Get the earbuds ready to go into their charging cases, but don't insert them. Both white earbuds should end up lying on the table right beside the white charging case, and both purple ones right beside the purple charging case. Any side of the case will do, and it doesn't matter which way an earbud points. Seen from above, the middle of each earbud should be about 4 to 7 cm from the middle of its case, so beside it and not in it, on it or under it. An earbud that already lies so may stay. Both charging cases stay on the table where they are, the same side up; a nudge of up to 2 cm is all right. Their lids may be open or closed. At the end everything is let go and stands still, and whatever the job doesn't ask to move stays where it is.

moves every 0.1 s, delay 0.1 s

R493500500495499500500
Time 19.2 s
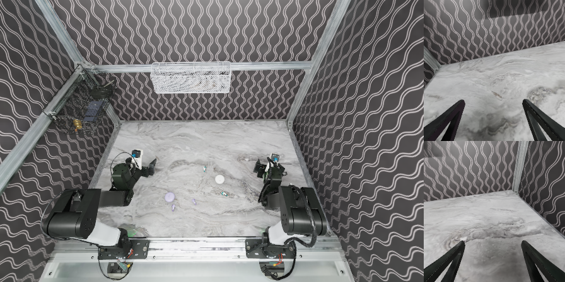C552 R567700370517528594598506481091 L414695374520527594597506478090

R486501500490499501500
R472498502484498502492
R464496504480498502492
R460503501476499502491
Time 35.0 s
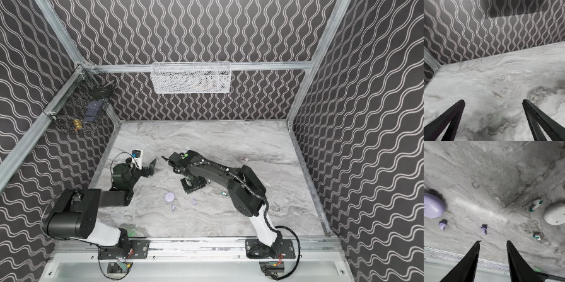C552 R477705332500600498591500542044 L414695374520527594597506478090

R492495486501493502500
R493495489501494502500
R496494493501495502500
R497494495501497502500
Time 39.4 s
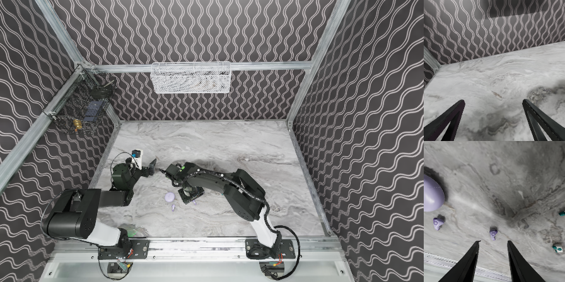C552 R473714325498600499586502550045 L414695374520527594597506478090

R500521500
R501520499
R501518499
R502517498499500497500
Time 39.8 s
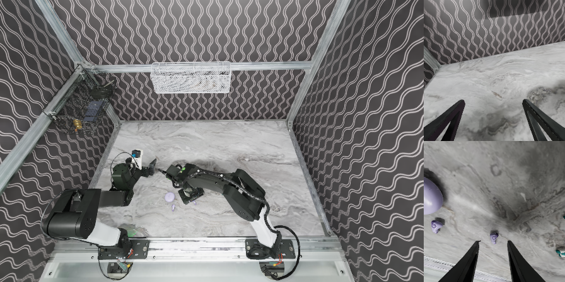C552 R473715326497600500586503550045 L414695374520527594597506478090

R502516498498500497500
R503516498498500496500
R503516498498500496500
R503516498498500496500
R503516498498500496500
R503516498498500496500
R503516498498500496500
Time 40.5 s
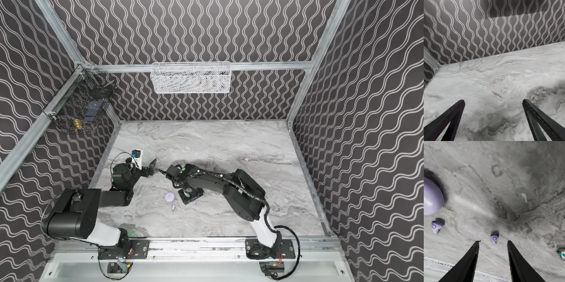C552 R473715326497600500586503551045 L414695374520527594597506478090

R503514499499500497500
R502508500
R501503501
hold
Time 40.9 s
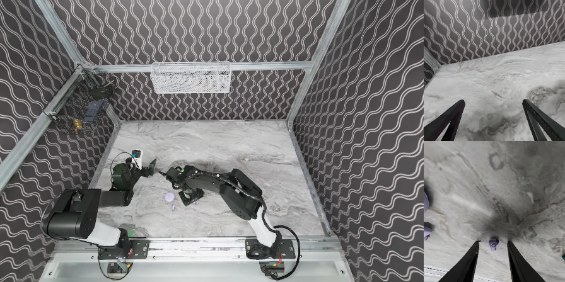C552 R473719325499600499586501551045 L414695374520527594597506478090

hold
hold
R501504500500500500487
R501506500500500500487
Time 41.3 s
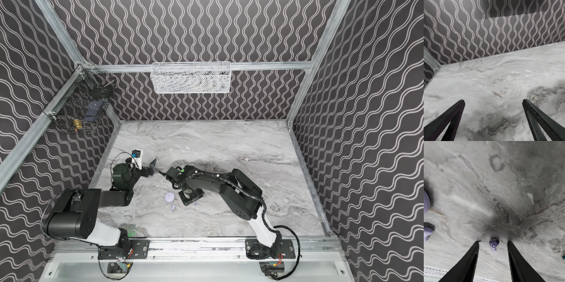C552 R473719325499600499586501551042 L414695374520527594597506478090

R501506500500500499478
R501504500500500499484
R501502500500500500492
R500502500
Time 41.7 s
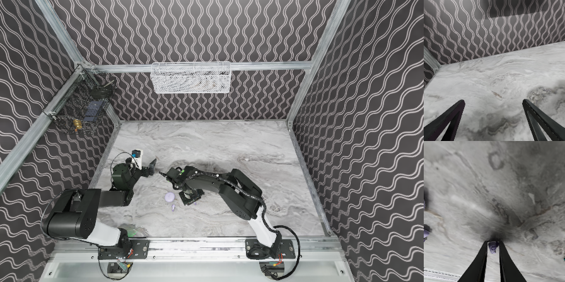C552 R473720325499600499586501551018 L414695374520527594597506478090

R501503500
R500502500
R500502500500500500489
R500502500500500500489
R500502500500501500492
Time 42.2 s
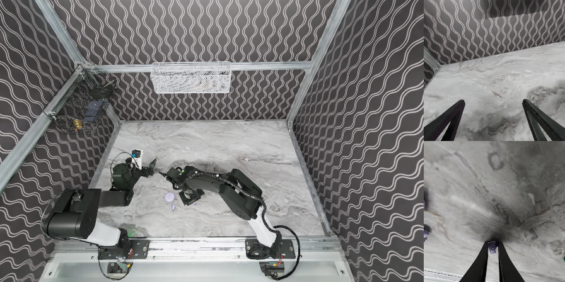C552 R473720325499600499586501551015 L414695374520527594597506478090

R500502500500501500493
R500502500500500500493
R500502500
R500502500
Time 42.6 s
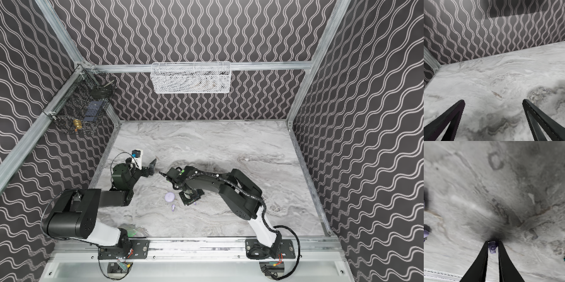C552 R473720325499600499586501551015 L414695374520527594597506478090

R500494500
R500487500
R490475504500494500490
R479463508500488500490
R467470511500483501490
R471486508499482498490
R480501503498483495490
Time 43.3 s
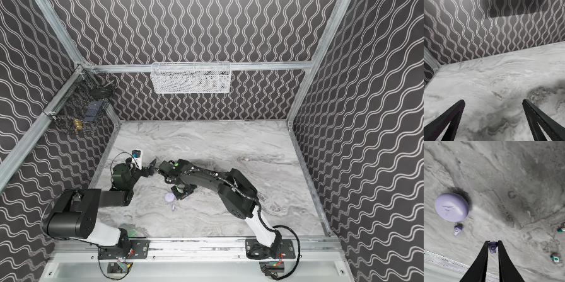C552 R463711329495600502580503559015 L414695374520527594597506478090

R490503501497487495490
R494503501498488497490
R496503502499490498490
R495505502500490499490
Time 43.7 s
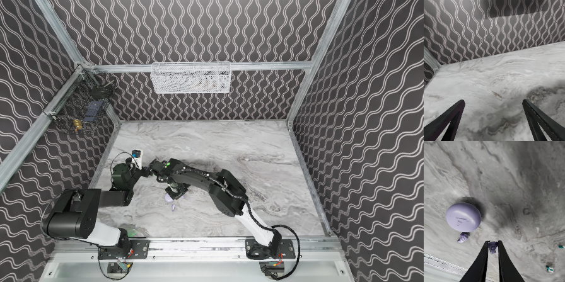C552 R458714330498600499572502570015 L414695374520527594597506478090

R494506502500491500490
R494505502500492500490
R494501503501495501490
R494500503501497502490
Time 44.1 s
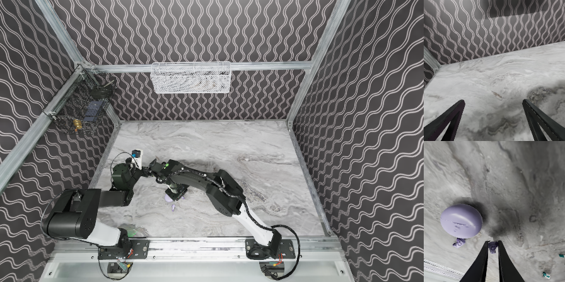C552 R458717330500600498566501575015 L414695374520527594597506478090

R495501503
R495504502
R497505502
R498505501
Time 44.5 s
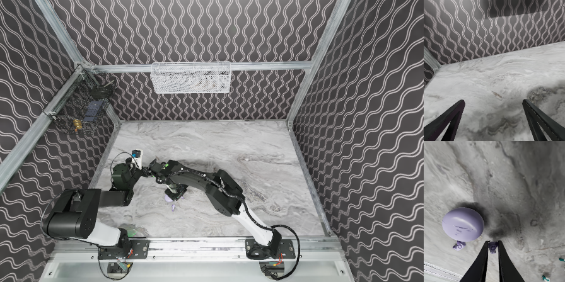C552 R457718331499600499565502576015 L414695374520527594597506478090

R500504500
R500503500
hold
hold
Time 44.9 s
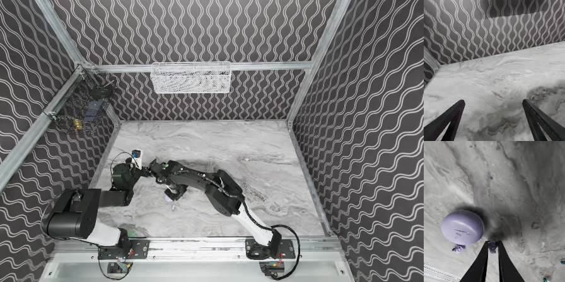C552 R456719331499600499565502576015 L414695374520527594597506478090

hold
hold
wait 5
R501500500500500500514
R500500500500500500508
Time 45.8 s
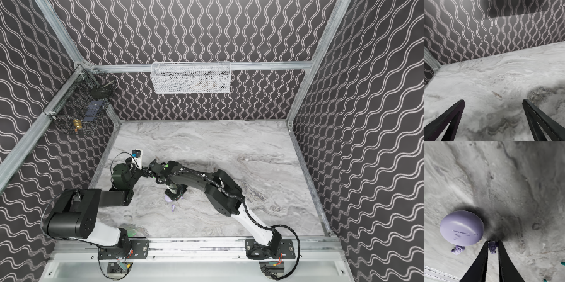C552 R457719331499600499564502577016 L414695374520527594597506478090

R500499500500500500505
hold
hold
hold
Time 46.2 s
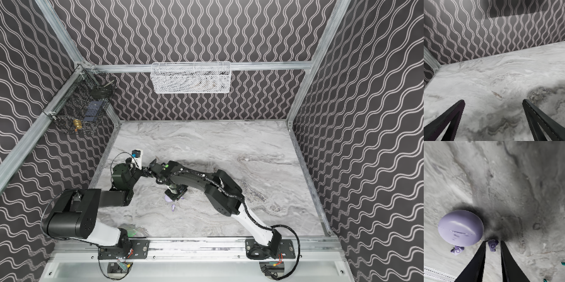C552 R457719331499600499564502577023 L414695374520527594597506478090

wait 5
R499499501
R499489501
R499480501
R505462501500497500505
R514450499500494499505
R531455498499492498507
R544460498499492498500
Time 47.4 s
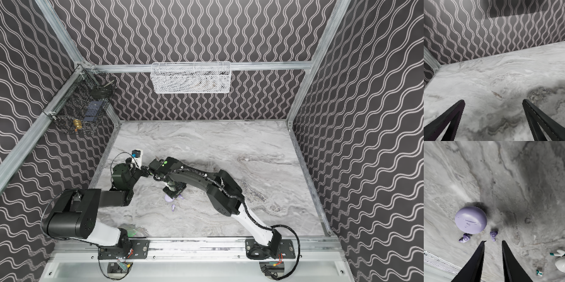C552 R456712331499600499561502579028 L414695374520527594597506478090

R551463499500492500500
R539471502501495501500
R537480503501495502500
R537488503501494502500
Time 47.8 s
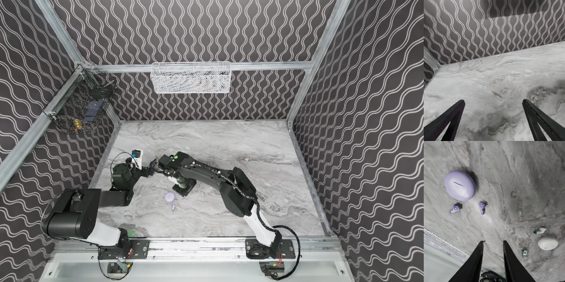C552 R469704330501600497556502583031 L414695374520527594597506478090

R545491502501493501500
R532488505502495503500
R530486506503494505508
R533489505503493504508
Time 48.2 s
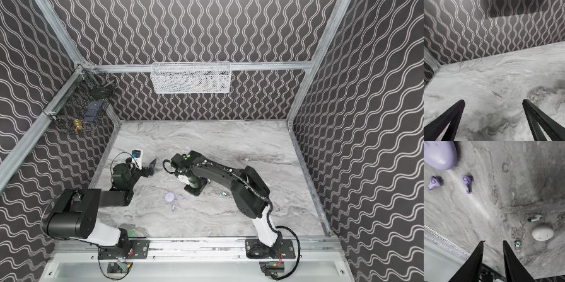C552 R482704330503600496551502586033 L414695374520527594597506478090

R543491503502492503500
R533490504502494503500
R532491505503493504500
R533494503503492504500
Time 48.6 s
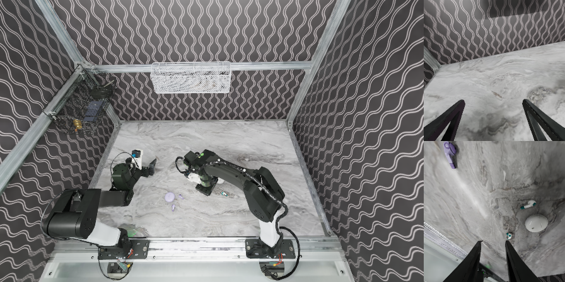C552 R493703331502600496547503588038 L414695374520527594597506478090

R538496501502492502500
R531494503502494503500
R523497503502494503508
R520501501502494502508
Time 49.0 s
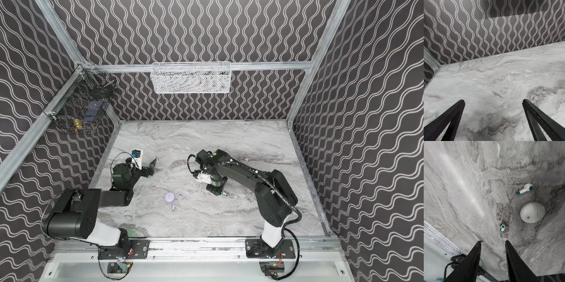C552 R504703331501600496541503591040 L414695374520527594597506478090

R519503500502494502500
R517501501502495502500
R513499502502496503500
R510498502502497502500
